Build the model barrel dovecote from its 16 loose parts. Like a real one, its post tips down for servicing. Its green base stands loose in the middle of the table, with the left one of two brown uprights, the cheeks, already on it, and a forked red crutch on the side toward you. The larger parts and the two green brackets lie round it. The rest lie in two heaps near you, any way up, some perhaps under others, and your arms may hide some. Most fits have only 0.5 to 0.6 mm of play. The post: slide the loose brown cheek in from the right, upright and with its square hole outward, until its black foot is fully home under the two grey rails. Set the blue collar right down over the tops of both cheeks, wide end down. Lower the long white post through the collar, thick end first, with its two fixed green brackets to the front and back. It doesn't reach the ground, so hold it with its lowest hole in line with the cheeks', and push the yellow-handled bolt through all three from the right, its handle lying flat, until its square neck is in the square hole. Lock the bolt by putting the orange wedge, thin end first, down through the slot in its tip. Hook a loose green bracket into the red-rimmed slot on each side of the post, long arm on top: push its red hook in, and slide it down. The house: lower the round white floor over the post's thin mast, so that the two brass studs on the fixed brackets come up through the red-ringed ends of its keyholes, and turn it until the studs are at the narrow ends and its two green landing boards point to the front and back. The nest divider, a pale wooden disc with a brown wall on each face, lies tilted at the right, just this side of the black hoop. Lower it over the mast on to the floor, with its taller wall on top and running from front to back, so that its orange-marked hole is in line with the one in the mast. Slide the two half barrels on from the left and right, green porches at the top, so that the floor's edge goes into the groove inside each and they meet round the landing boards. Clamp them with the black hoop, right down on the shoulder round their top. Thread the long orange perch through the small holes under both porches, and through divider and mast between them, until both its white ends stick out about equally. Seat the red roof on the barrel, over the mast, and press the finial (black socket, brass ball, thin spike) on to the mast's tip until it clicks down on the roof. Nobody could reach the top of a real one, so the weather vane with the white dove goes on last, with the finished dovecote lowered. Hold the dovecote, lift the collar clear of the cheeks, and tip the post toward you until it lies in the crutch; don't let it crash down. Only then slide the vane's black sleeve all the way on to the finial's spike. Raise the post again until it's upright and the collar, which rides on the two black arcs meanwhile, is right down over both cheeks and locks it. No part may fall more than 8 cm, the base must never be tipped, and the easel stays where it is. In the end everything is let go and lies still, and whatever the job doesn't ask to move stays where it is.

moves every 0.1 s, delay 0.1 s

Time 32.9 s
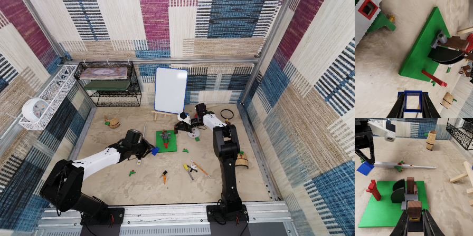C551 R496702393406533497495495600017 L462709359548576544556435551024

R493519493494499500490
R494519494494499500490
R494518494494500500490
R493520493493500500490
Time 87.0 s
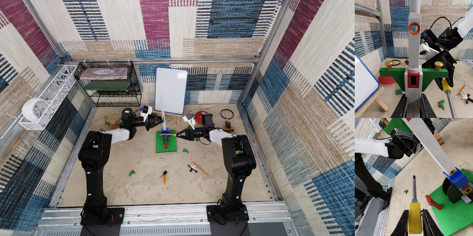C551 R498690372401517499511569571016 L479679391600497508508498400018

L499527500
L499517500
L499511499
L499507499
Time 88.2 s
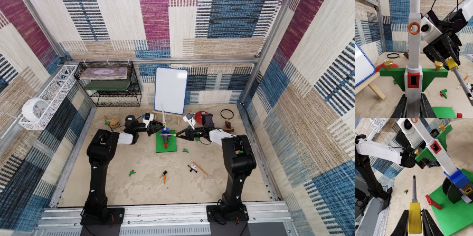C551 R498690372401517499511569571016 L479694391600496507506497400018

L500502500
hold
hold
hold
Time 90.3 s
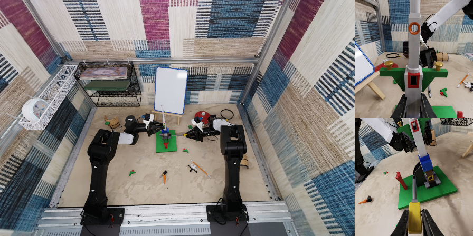C551 R512708383402518495501532595015 L479694391600496506506498400018

R502518517519495503490
R502514513514496503490
R500512509511497502490
R498510505508498502490
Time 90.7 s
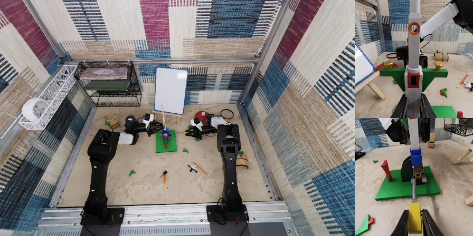C551 R512714390402518493495509599015 L479694391600496506506498400018

R498509505506498502490
R499508506505499502490
R496507502
R494504496
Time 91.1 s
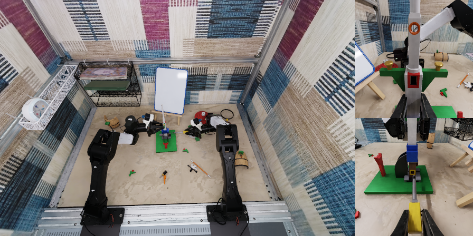C551 R512716393402518494493499600015 L479694391600496506506498400018

R491504495
R490501494497499501490
R491497496
R494493498
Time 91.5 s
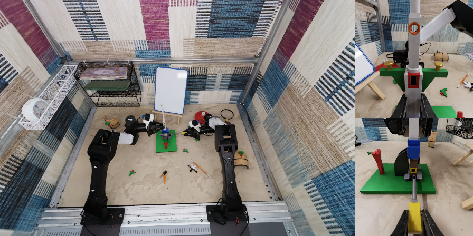C551 R509719393402518493492498600015 L479694391600496506506498400018

R497493497497501501490
R500493496497501500490
R500494496
R500494496
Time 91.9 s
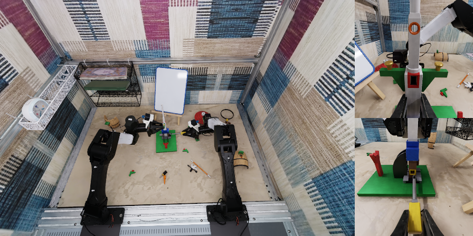C551 R508719393402517493492499600015 L479694391600496506506498400018

R500494496
R500494496
R500494498
R501495499
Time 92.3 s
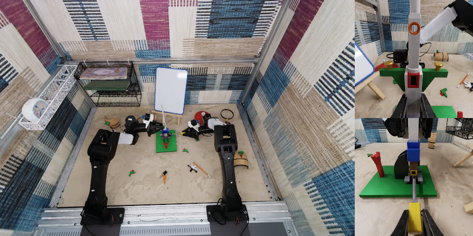C551 R508718392402517493493500600015 L479694391600496506506498400018

R501498499
hold
hold
hold
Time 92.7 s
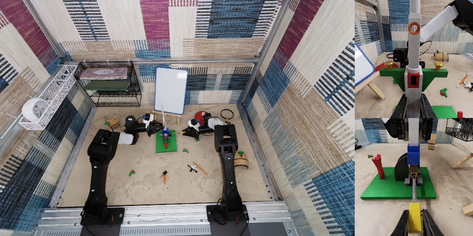C551 R508717392402517493493500600015 L479694391600496506506498400018

hold
hold
hold
R498501500
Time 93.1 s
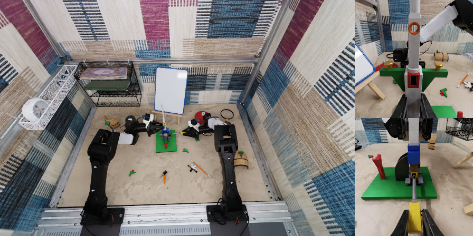C551 R508717392402517493493501600016 L479694391600496506506498400018

R496501500
R493500501
R491498502
R490497503
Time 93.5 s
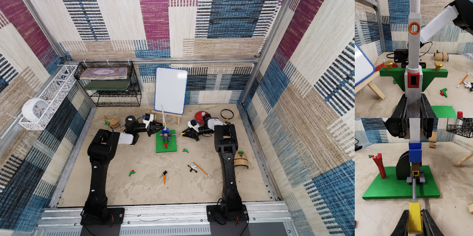C551 R507718391402517492493503600016 L479694391600496506506498400018

R491497504503500501490
R493497505
R493497504503500501490
R493497504503499501490
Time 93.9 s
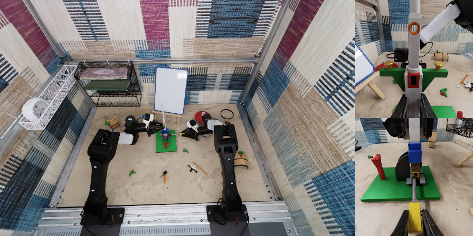C551 R506718391402517493493503600016 L479694391600496506506498400018

R494497503503499501490
R495498503
R495498503
R496498502
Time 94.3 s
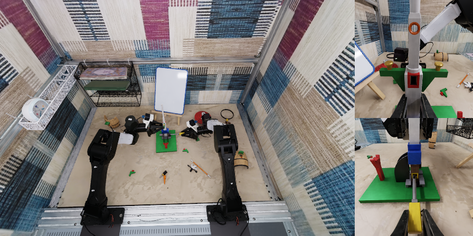C551 R505718391402517493493502600016 L479694391600496506506498400018

R497498502
R499499502
hold
hold
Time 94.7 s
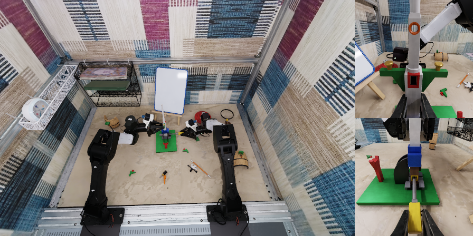C551 R504717392402517492492500600016 L479694391600496506506498400018

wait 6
R499501500
R497501500
R495501500
R494502499
R493502498
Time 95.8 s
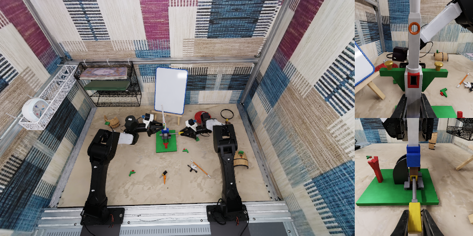C551 R504717392402517493493501600016 L479694391600496506506498400018

R491501498
R492500499
R493499499502499498490
R494499499503499498490
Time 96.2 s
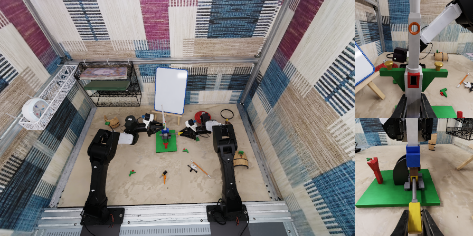C551 R503718392401515492493503600016 L479694391600496506506498400018

R495499500503499498490
R495499500503499498490
R495499500503499498490
R495499500503499498490
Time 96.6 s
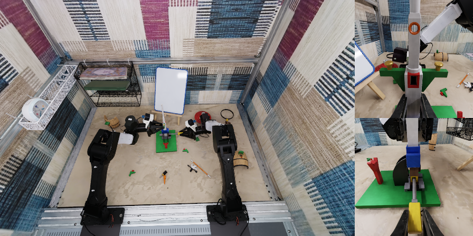C551 R503718392401515492493503600016 L479694391600496506506498400018

R496499500503499498490
R497499500502500498490
R497500500
R497500500
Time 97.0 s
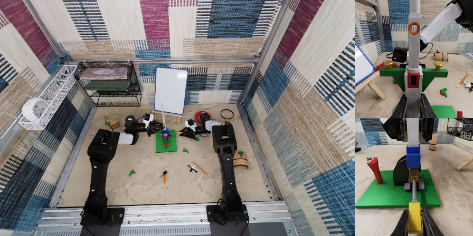C551 R503718392402516492492502600016 L479694391600496506506498400018

R497500500
R497500500
R497500500
R497500500
R497500500
R497500500
R497500500
R496500500
R494500499
R493500499
R492500500
R492500500
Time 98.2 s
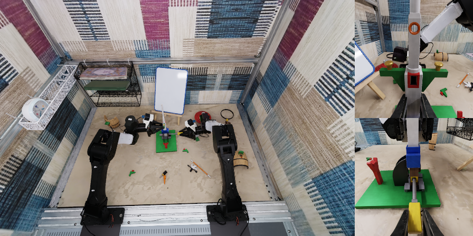C551 R502718392402516493493503600016 L479694391600496506506498400018

R493500500
R497500499
R505501500
R506501499497501499490
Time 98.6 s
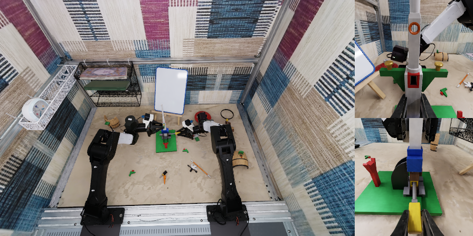C551 R499717392402517491491498600015 L479694391600496506506498400018

R506501499
R506501500
R505501499
R503501499
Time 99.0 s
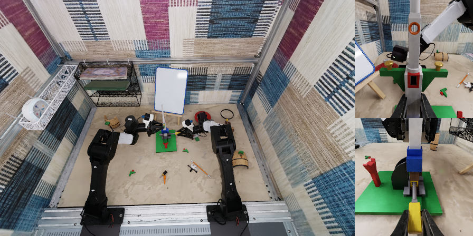C551 R499717392402518491491499600015 L479694391600496506506498400018

R503501498
R502501498
R502502498
R502502498
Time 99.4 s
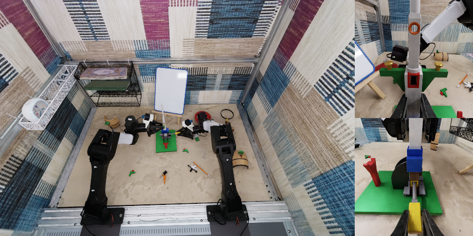C551 R499717392402518491491499600015 L479695391600496506506498400018

R502501498
R502501498
R502502498
R502502498
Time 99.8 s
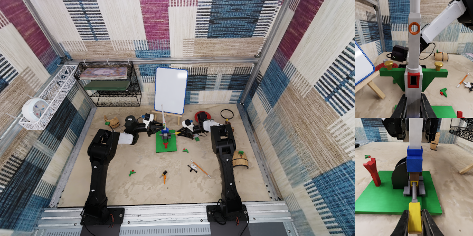C551 R499717392402519491491499600015 L479695391600496506506498400018

R501501498
R499501498 L499499500
R497501498
R495501498
R494501498
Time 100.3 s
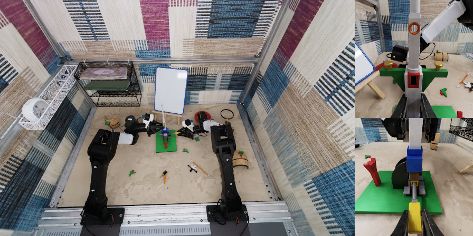C551 R499717392402519491491499600015 L479695391600496506506498400018

R492501498499500502490
R490501498
R489501499
R489500500
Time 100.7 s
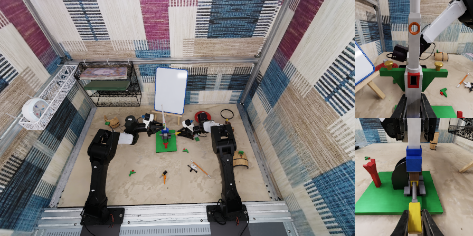C551 R499718392402518492492502600015 L479695391600496506506498400018

R489500500
R489500501503499500490
R489499501504499500490
R489499501504499500490
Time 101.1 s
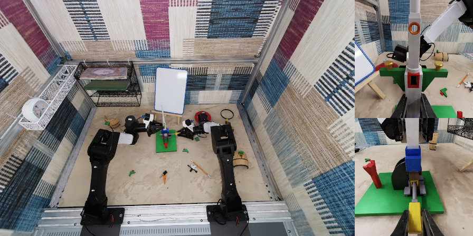C551 R499718391402517492493504600016 L479695391600496506506498400018

R489499501504499500490
R489499501505499500490
R490499501505499500490
R493499501504499500490
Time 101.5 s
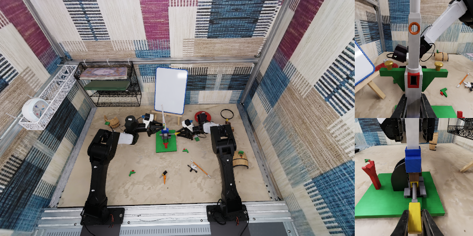C551 R498718391402516492493503600016 L479695391600496506506498400018

R495499501503499500490
R495499500
R495499500
R495499500
R496499501
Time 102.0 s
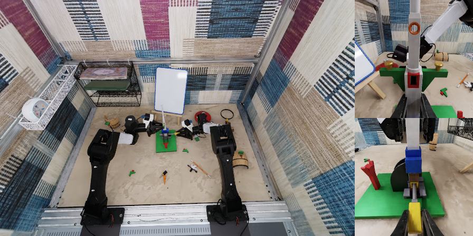C551 R497718391402517492493503600016 L479695391600496506506498400018

R497500500
hold
hold
hold
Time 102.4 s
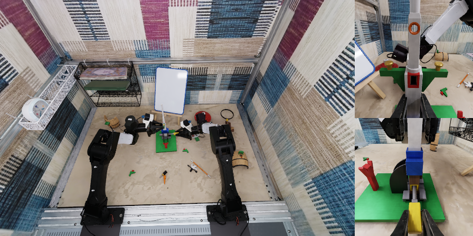C551 R496718391402517492492500600016 L479695391600496506506498400018

R502500500
R502500500
hold
R502499501
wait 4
